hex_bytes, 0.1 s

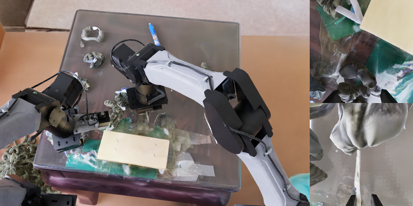R -21 828 381, 0 100 -1, 97 0 23, 20. L -219 811 293, 8 99 10, 26 7 -96, 54. Camera 843, 0 90 44, 100 0 0

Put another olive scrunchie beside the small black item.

7FE802780800800800C4481D8047507F77F57E0697
